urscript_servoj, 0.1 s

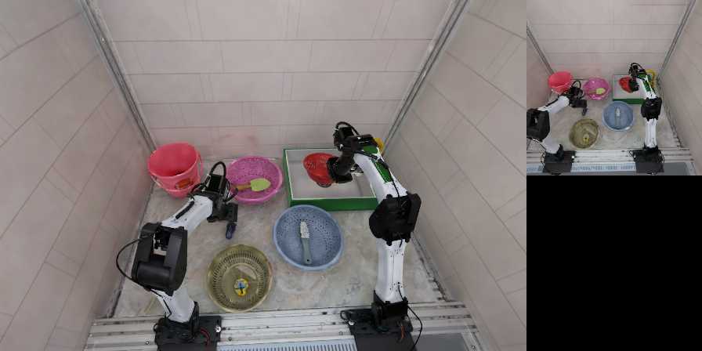R joints 8 126 129 -80 -5 90, 467 -223 173, 21 11 -97, 96 14 22, 2. L joints -13 98 66 -38 6 -11, 368 195 82, 31 -19 -93, 11 98 -16, 64. Camera -126 82 909, 65 -3 -76, -4 -100 1
servoj([0.1322, 2.2009, 2.2557, -1.3936, -0.0878, 1.5632]) # right
rq_move(249) # right
servoj([-0.2340, 1.7108, 1.1585, -0.6620, 0.1063, -0.1833]) # left
rq_move(79) # left

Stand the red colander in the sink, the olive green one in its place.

servoj([0.1066, 2.2410, 2.1470, -1.3248, -0.0255, 1.6409]) # right
rq_move(255) # right
servoj([-0.2385, 1.7154, 1.1549, -0.6609, 0.0975, -0.1578]) # left
